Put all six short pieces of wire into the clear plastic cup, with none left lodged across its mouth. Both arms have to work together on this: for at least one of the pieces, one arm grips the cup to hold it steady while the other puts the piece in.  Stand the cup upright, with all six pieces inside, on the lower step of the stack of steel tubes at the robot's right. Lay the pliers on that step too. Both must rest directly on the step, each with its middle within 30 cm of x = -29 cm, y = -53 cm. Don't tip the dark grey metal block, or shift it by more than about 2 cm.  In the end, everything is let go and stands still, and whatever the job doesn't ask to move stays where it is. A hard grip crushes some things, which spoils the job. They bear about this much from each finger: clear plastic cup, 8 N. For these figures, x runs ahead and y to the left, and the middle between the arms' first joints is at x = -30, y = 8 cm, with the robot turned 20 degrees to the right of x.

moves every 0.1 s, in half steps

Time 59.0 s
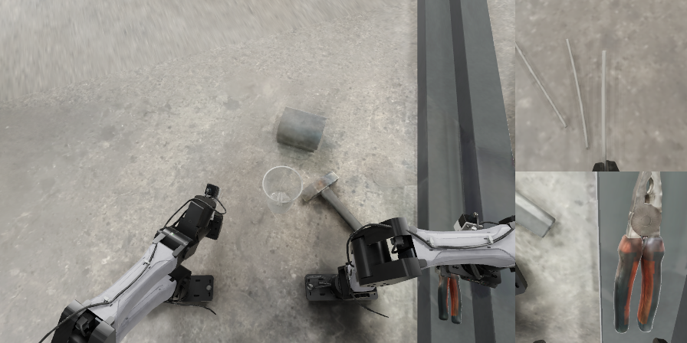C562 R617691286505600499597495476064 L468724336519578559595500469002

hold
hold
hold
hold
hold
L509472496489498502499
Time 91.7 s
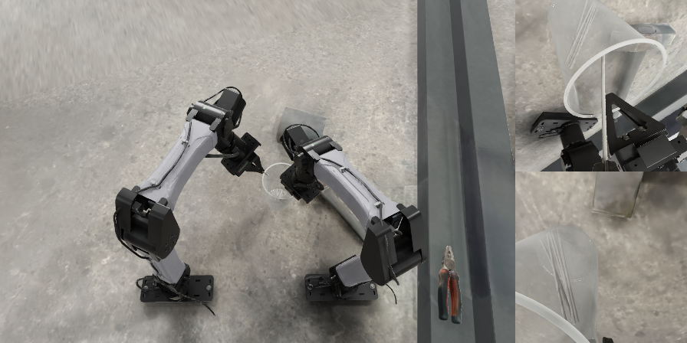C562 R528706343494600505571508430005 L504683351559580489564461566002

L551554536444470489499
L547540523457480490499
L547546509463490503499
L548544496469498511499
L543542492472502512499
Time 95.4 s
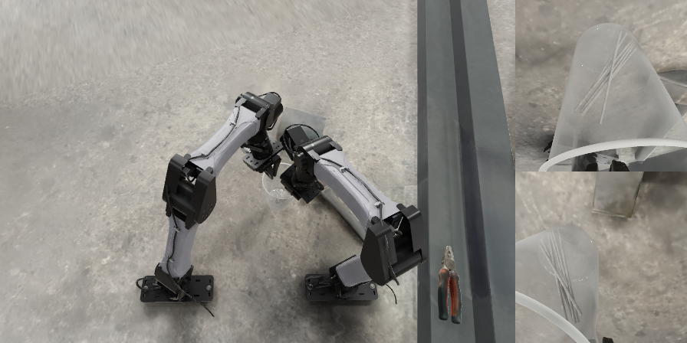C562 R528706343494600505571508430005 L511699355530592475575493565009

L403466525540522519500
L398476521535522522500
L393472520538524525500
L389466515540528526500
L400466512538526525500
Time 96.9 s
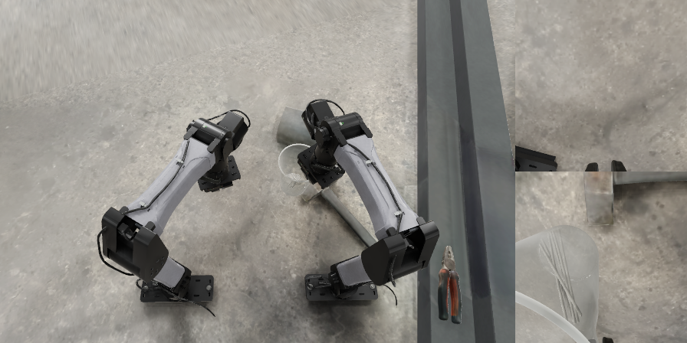C562 R537685344494599508557510418005 L475690342497600504594501535009

R591476492503530498500 L485474520526508506540
R592484493506528498500 L486478526523506506540
R592490493505526497500 L489480527522506504532
R590494494505524497500 L491480526521506503523
R591498492503522498500 L491480526521506503508
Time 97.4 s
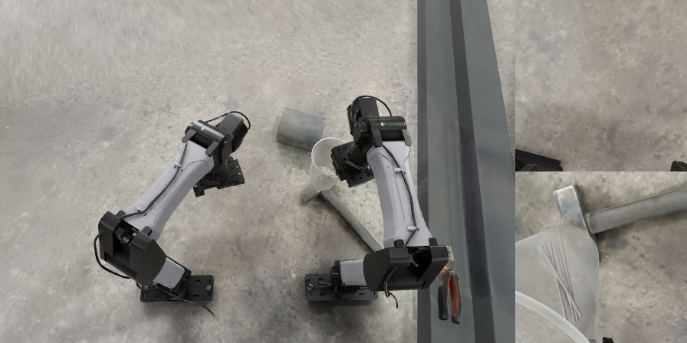C562 R557681345497599514533514407005 L474689342496600508595502532080

R589502488501522497500 L493482522518504502500
R588502487501524497500 L495486518513502501500
R585500483502524499500 L498494511507500500500
R584500482502524499500 L500498507
R586498480502524499500
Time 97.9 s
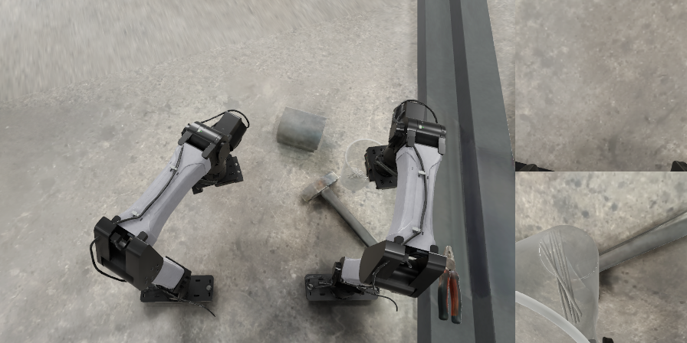C562 R577680343501599515512515402005 L473687344495599515595501531080

R580498482503522498500
R579498481503524498500
R580496482503526498500
R576496484503524498500
R578498483502526499500
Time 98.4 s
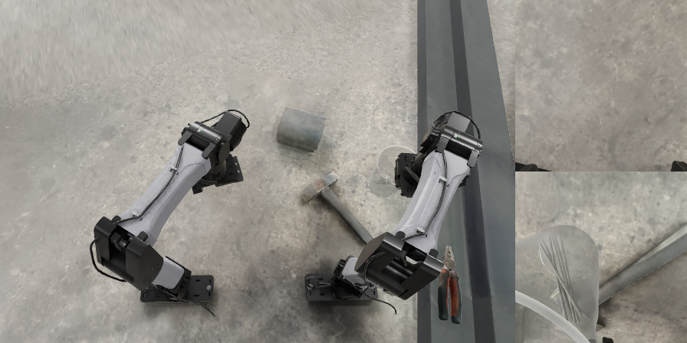C562 R593680337506599515490515402005 L473687344495599515595501531080

R580502479500528500500
R576502480500526500500
R575502476500526500500
R576504470500528500500
R571504469500526500500
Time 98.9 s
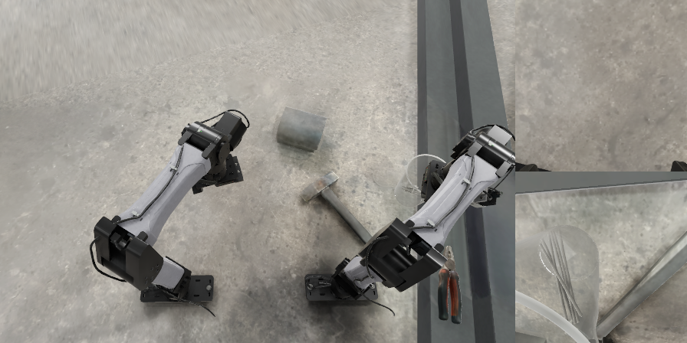C562 R608680330508599512468514406005 L473687344495599515595501531080

R572504468499526503500
R575504468498528501500
R569504470498526501500
R564506469498526501500
R557504471499524503500
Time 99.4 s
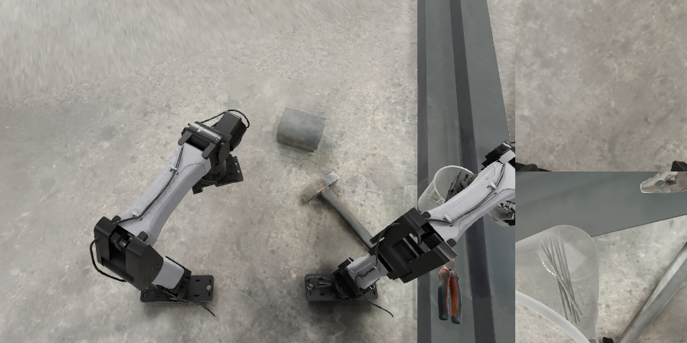C562 R620680324510599510453513413005 L473687344495599515595501531080

R554504473499522503500
R538506481499516503500
R529510485498514504500
R525510488498514504500
R529510485498514504500
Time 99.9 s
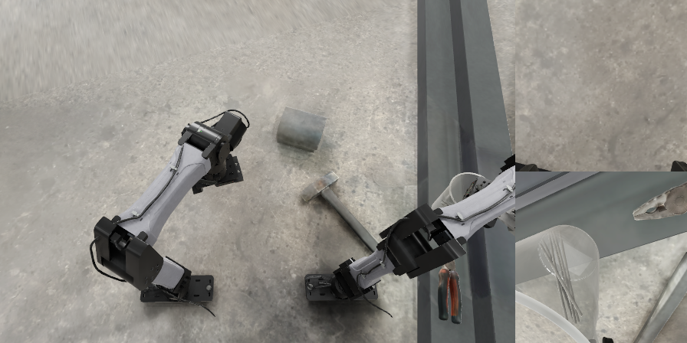C562 R628680320510599509443513419005 L473687344495599515595501531080

R527510486498514504500
R520508491498510504500
R513512494498508504500
R509518496497506507500
R508524494496506508500
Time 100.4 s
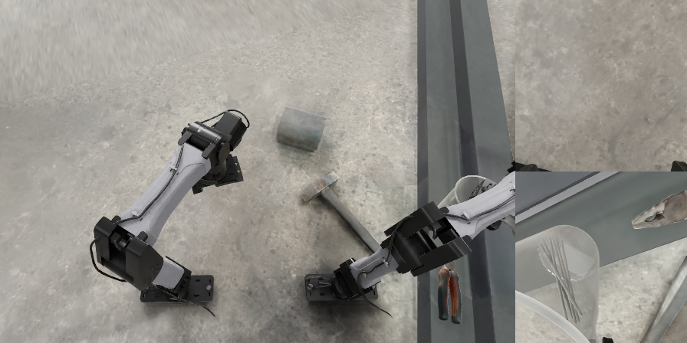C562 R630681319509599508440512421005 L473687344495599515595501531080

R510526493495506511500
R508522494496504508500
R505516494496504505500
R504510495
R504508495
R504508495
R504508495
R504508495
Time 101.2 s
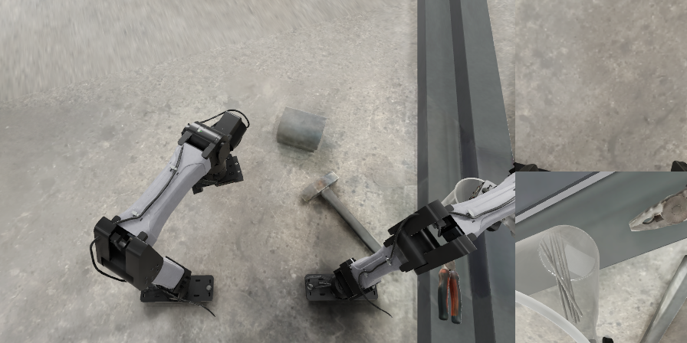C562 R631683318506600506438509422005 L473687344495599515595501531080

R502508496
R502506496
R501504497
R501504497
hold
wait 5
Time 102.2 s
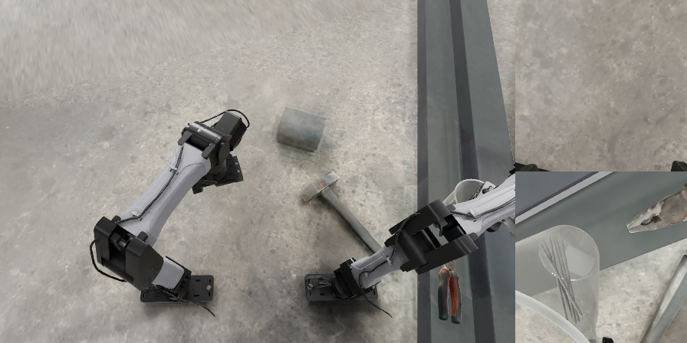C562 R631684318505600506438508422005 L473687344495599515595500531080

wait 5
R504506502
R505514504499500503500
R502516503
R499516503
R499508503
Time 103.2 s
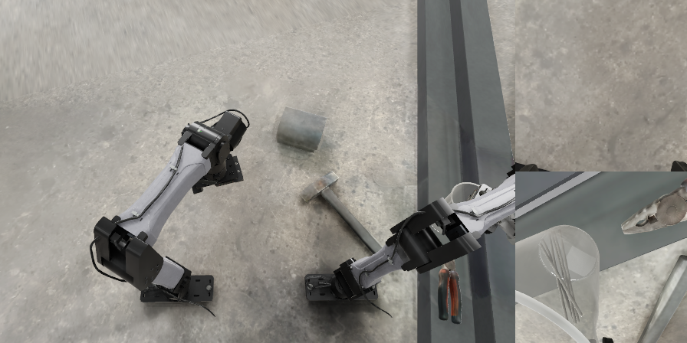C562 R630687318502600504437504422005 L473687344495599515595500531080

hold
R503494505504498495527
R503494505504498495527
R503494505502498496515
R501492504
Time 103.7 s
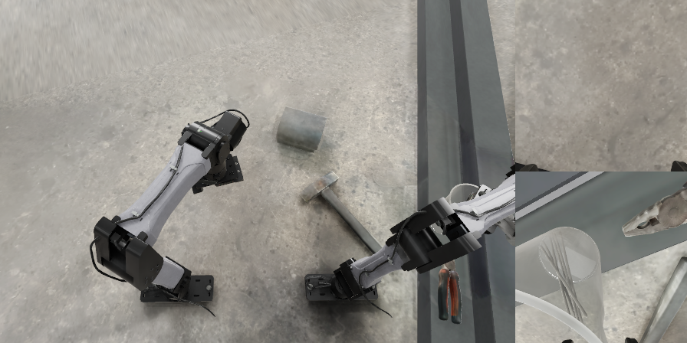C562 R631688318502600504437504422032 L473687344495599515595500531080

R499492503
R499492503
R499492503
R499492503
R498468501506500491500
R500442500510500483500
R497422495511502478500
R490414490512502475500
R469436468509502484540
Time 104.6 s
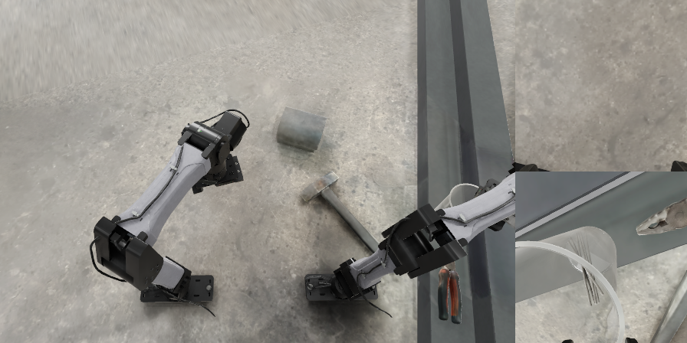C562 R631677318516598510439518423041 L473687344495599515595500531080

R455462451506502491540
R454482449502500496529
R454498457501498502509
R463504467501496504505
R469508473501496504500
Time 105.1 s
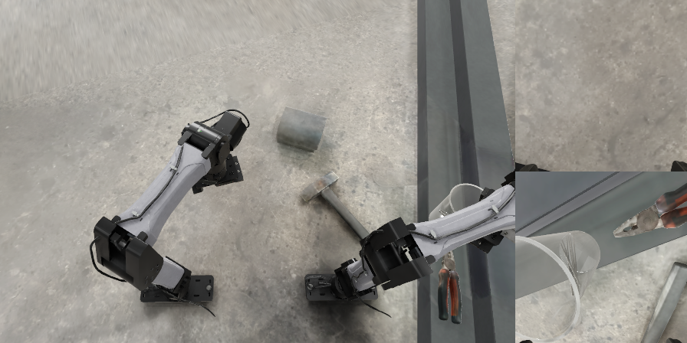C562 R625671309524597511438524425079 L473687344495599515595500531080

R473508477502496506500
R474506484502496506500
R477506487503496505500
R476506490503496505500
R476506490503496505500
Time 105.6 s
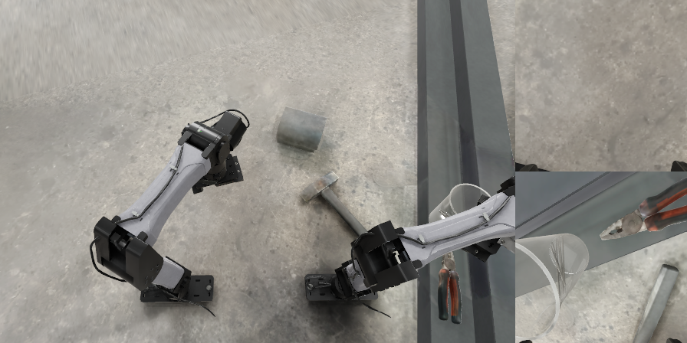C562 R622671304525596510438524425080 L473687344495599515595500531080

R479504490503496505500
R481508493503496508500
R484510498503496508500
R487510502503496508500
R488510503504496507500
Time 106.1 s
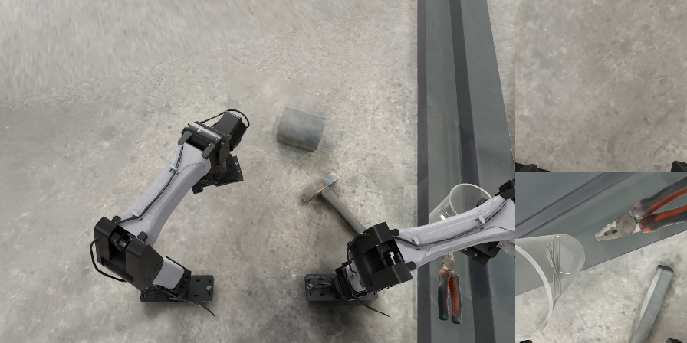C562 R621671302526596510439524425080 L473687344495599515595500531080

R488510503504496507500
R488510503504496507500
R491506504503498505500
R495504503
R497502502
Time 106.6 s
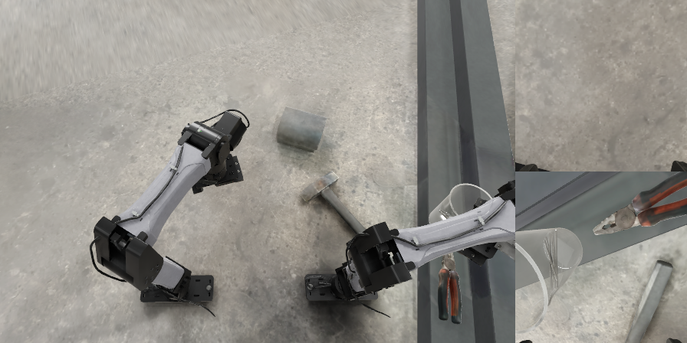C562 R620672303523596512439524424080 L473687344495599515595500531080

hold
hold
hold
hold
hold
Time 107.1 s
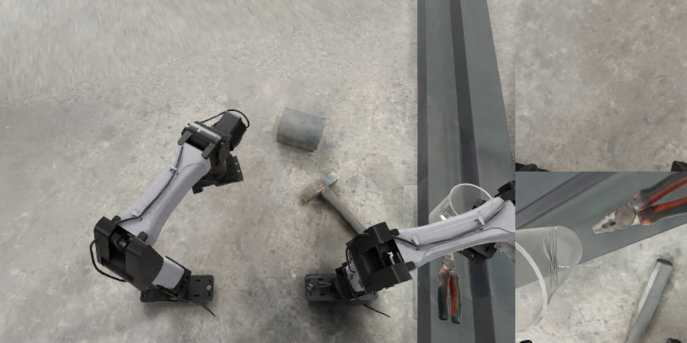C562 R619672303523597513439524424080 L473687344495599515595500531080

hold
hold
hold
hold
hold
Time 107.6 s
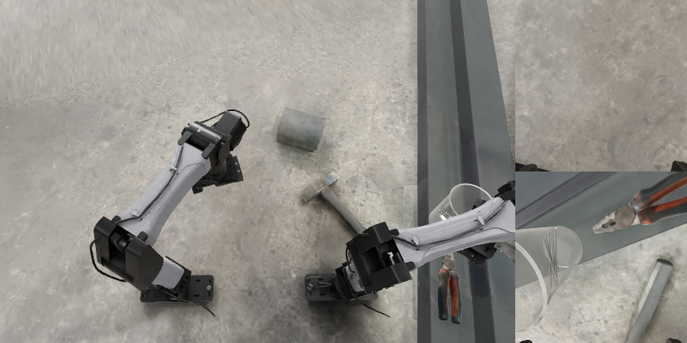C562 R619672303523597513439524424080 L473687344495599515595500531080

hold
hold
hold
hold
hold
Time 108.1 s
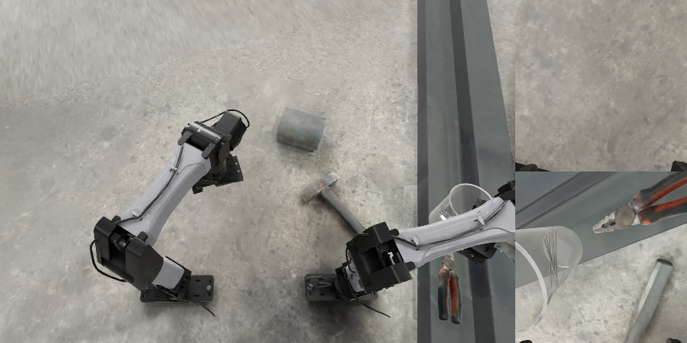C562 R619672303523597513439524424080 L473687344495599515595500531080

done
